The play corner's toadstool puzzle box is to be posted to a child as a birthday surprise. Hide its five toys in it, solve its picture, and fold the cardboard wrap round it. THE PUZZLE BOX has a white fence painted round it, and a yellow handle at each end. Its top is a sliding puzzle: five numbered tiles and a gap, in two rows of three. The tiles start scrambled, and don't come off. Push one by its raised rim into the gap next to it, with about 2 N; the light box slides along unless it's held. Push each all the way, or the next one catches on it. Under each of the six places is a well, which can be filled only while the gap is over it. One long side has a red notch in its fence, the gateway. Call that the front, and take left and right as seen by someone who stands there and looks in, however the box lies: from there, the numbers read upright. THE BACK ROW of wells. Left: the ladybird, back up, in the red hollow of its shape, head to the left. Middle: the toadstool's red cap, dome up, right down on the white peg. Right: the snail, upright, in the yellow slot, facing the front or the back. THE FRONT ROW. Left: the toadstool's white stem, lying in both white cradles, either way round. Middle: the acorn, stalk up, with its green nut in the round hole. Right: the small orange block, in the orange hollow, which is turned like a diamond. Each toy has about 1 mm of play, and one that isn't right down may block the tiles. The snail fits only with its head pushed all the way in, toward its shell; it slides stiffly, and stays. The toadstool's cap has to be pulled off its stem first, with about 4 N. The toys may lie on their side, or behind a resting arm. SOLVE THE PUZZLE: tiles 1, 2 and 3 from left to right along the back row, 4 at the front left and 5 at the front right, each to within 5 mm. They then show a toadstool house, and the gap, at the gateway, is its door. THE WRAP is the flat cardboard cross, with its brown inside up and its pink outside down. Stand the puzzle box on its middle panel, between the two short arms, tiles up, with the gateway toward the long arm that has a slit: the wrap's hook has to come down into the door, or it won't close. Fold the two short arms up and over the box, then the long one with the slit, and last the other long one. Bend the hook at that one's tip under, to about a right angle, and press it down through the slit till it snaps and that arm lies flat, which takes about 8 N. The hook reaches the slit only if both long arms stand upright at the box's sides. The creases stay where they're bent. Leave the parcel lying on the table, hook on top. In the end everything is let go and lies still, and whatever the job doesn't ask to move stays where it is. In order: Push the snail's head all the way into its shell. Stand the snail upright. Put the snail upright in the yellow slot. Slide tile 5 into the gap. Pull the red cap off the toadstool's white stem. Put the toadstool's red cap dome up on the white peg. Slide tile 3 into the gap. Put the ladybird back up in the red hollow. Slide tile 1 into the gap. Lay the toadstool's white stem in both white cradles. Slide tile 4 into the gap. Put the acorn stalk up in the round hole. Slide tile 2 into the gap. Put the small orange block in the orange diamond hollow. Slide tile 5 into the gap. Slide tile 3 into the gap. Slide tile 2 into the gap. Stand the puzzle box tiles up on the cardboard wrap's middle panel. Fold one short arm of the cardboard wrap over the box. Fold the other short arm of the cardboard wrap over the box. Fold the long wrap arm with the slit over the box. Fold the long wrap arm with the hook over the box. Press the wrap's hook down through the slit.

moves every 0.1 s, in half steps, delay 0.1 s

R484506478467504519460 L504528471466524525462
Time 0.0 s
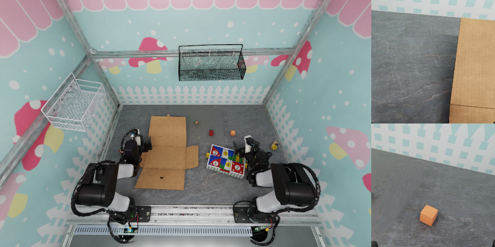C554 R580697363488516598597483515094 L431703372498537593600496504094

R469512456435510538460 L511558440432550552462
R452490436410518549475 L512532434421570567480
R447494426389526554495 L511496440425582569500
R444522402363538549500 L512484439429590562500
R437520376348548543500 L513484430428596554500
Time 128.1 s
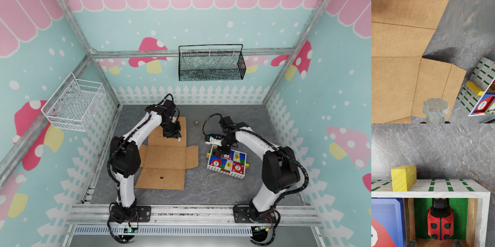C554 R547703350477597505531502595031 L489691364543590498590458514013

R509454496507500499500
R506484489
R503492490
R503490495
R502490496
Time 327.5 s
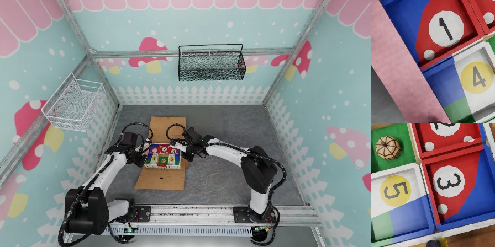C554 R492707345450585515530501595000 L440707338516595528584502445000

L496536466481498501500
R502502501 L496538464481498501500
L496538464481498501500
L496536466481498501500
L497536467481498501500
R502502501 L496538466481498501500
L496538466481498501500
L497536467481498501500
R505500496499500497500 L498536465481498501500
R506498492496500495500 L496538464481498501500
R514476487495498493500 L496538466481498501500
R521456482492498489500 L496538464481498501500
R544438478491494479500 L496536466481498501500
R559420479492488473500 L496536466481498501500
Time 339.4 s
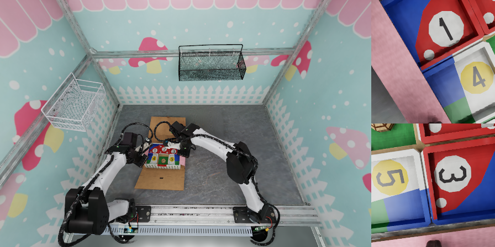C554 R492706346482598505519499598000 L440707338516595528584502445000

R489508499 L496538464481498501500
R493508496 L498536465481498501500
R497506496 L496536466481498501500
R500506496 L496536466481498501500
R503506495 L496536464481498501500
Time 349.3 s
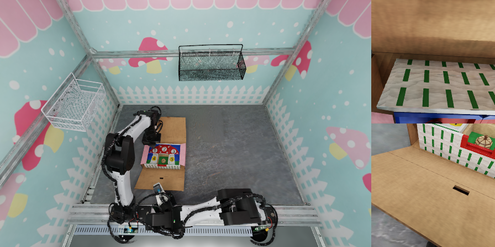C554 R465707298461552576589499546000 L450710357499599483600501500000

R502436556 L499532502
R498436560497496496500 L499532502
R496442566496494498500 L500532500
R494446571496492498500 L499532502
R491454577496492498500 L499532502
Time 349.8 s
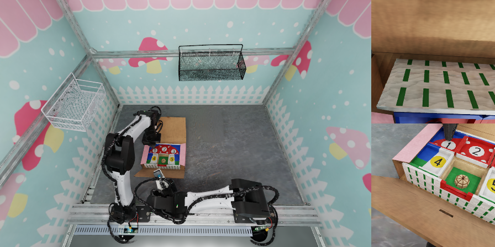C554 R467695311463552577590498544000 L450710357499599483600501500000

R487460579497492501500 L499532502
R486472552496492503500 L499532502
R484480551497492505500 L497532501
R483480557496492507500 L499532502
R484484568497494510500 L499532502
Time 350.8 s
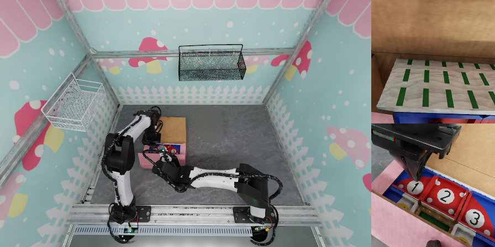C554 R470690337465554577590496544000 L450710357499599484600501500000

R474554545497492505500 L499532502
R473564538495492504500 L499532502
R473568529495492504500 L498532499
R477572522494492503500 L498532499
R481572515493492501500 L500532500
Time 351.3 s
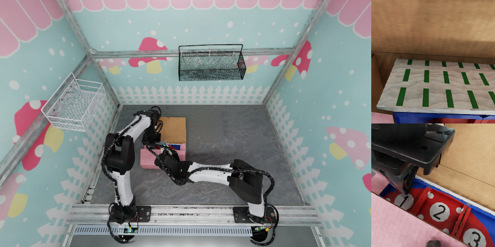C554 R469696344464552577590497543000 L450710357499599484600501500000

R485570508492492498500 L497532501
R487570502492492498500 L497532501
R489570499490492497500 L500532500
R493572496491492495500 L500532500
R494574494489492494500 L497532501
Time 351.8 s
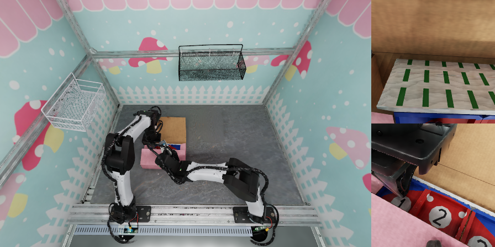C554 R468699346464552578590498543000 L450710357499599484600501500000

R494576494489492494500 L497532501
R495576493489492492500 L497532501
R495572493489490492500 L500532500
R496568491489490492500 L498532499
R496566491488490493500 L497532501
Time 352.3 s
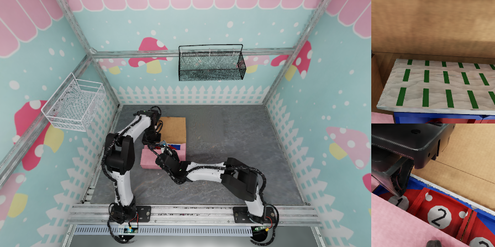C554 R468701347464552578590498543000 L450710357499599484600501500000

R496564491488492493500 L497532501
R494564490488492493500 L500532500
R496564491490492493500 L500532500
R495564488490492493500 L500532500
R497564489490492493500 L500532500
R497564489489492492500 L498532499
R496564491489492492500 L499532502
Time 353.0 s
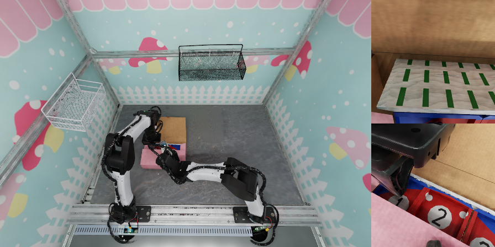C554 R468701347464551578590498543000 L450710357499599484600501500000

R497564489489492492500 L499532502
R497564489489492492500 L498532499
R497564489489492492500 L498532499
R495564488489492492500 L499532502
R497564489489492492500 L500532500
R497556489490492493500 L499532502
R497544489491492495500 L498532499
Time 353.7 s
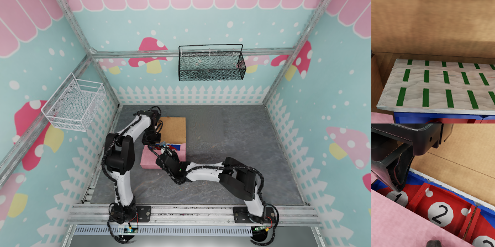C554 R468703347464553577590497544000 L450710357499599484600501500000

R496542491491492495500 L500532500
R497542489491492495500 L499532502
R497542489491494495500 L497532501
R497542489491494495500 L497532501
R497542489491494495500 L500532500
R497542489491494495500 L500532500
R497542489491494495500 L500532500
R497542489491494495500 L499532502
R499528493496496495500 L498520499
R502514496497498496500 L497510496
R504506497499500497500 L498502495
R505500498 L498496495
R506486497 L498480490
R509474496497500494500 L498462487495500502500
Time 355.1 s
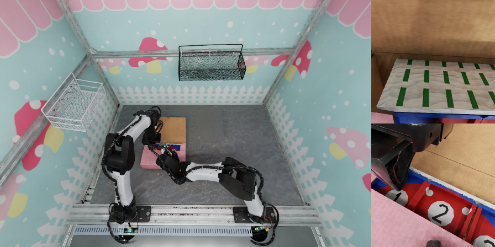C554 R468704347464553577590498544000 L450710357499599483600501500000

R498450492498492495500 L499442497499500502500
R483422489498484499500 L501424514507500499500
R500416509498456504500 L500436516526498498500
R519414533498432508500 L498454508541494499500
R566428560496418507500 L494466490547494500500
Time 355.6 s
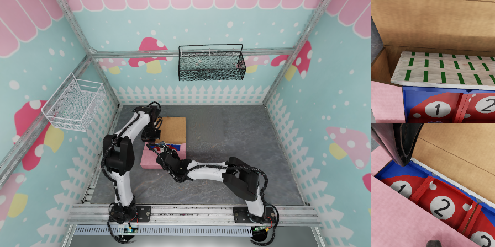C554 R471700347457559568582494556000 L450702358499599489600501501000

R589446570495410504500 L496470491552494500500
R589454568498404508500 L496476500555492500500
R580454559501400512500 L495482504555492500500
R570460560506402519500 L496486507555490500500
R560456570512406529500 L497484510556490501500
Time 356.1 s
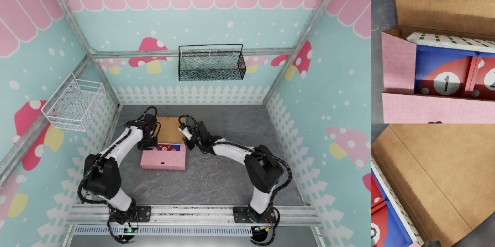C554 R499697370435563542554501584000 L448699349497599515600502504000

R551482582513412539500 L497484510556490501500
R557510580511418542500 L496482512557490503500
R544528578508430540500 L496482512557488503500
R532528580508440540500 L496482512558488502500
R497526569508454536500 L494482511558488502500
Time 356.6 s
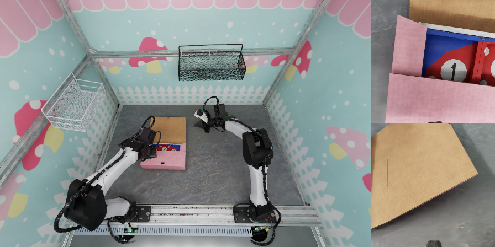C554 R515703398414547518522502598000 L447701342493591540600504508000

R473530556506464531500 L494478511558486502500
R446524525501474523500 L496476512561486501500
R432516513500482518500 L494474511561484501500
R423502495498486512500 L492474507561484501500
R418488492499490511500 L492470507561482501500
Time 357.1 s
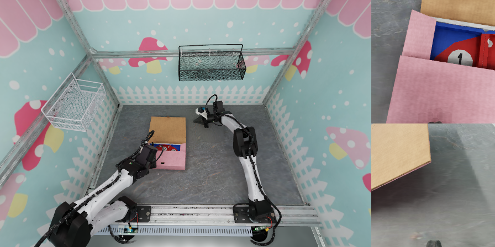C554 R509712408408539510510500599000 L446702337489577563599504512000

R431482493499492511500 L498478499555488500500
R447486497500494509500 L502488492547494498500
R465490502501496507500 L500486500536494496500
R471496503499496506500 L498478512525492495500
R480496503499498506500 L500472521519492494500
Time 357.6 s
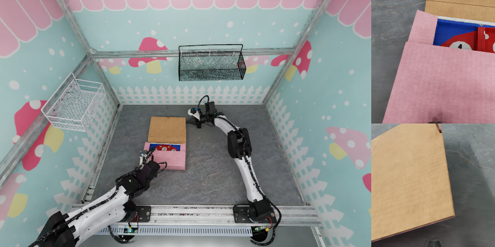C554 R499711406407536506507500600000 L446704332487563577599504513000

R483494502 L503474520516494495500
R488494501 L504478518514494496500
R488496498 L502478517512496495500
R490498497 L505480516512496495500
R488498496 L505480516512496495500
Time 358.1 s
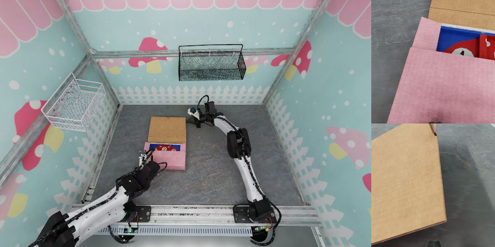C554 R498711408407535507508499600000 L445704333486561578599504514000

R488498496 L506480514512498495500
R489498494 L505480516512496495500
R489498494 L503482515511496497500
R488498496 L503482515511496497500
R489500494 L504482514511498497500
R489498494 L506482514509498496500
R489498494 L506482514509498496500
R489500494 L506482514509498496500
R489500494 L506482514509498496500
R489500494 L506482514509498496500
R489500494 L504482514509498496500
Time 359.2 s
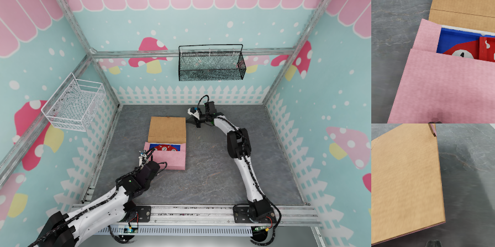C554 R498711408407535507508499600000 L446703333486560579599503515000

R489500494 L503484511508498498500
R491500495 L502488508505498498500
R491500495 L502490505
R493500496 L502492505
R493500496 L502492505
